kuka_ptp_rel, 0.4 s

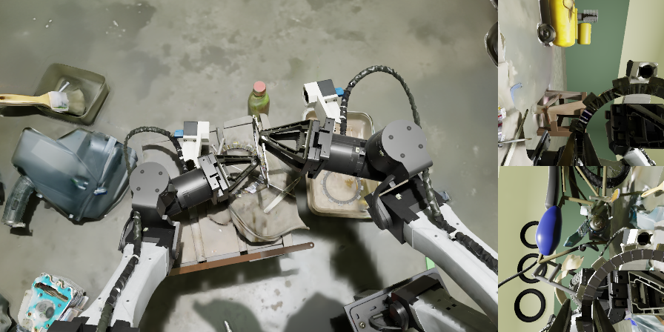R joints 6 72 37 37 -51 93, 339 -95 537, 55 83 2, -1 3 -100, 22. L joints -27 109 54 47 59 -83, 342 -74 434, 7 -99 -7, 1 -7 100, 8. Camera 160 10 1094, 26 -11 -96, -37 -93 1

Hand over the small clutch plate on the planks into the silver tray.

R: PTP_REL {A1 0.01, A2 0.01, A3 0.06, A4 -0.53, A5 0.05, A6 -0.19}
R: GRIP(0.0)
L: PTP_REL {A1 -0.01, A2 -0.21, A3 0.00, A4 0.05, A5 -0.25, A6 0.02}
L: GRIP(23.5)
